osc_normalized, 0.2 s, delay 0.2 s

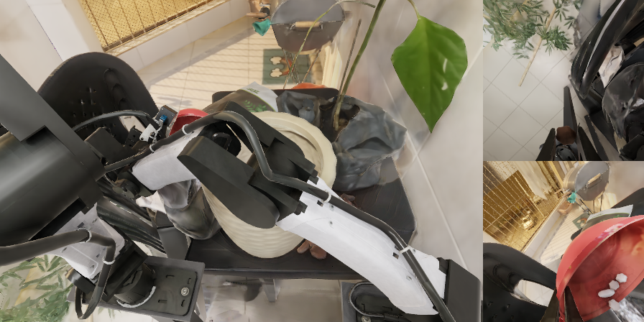R 336 280 246, 98 -4 -21, -15 -84 -53, 4. L 112 446 356, 15 22 -96, 83 -55 0, 19. Camera -112 -13 707, 61 16 -77, 16 -98 -8

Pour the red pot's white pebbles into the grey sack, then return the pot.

[-0.016, -0.021, 0.020, 0.120, -0.042, -0.042, 1.00, 0.000, 0.000, 0.000, 0.000, 0.000, 0.000, 1.00]
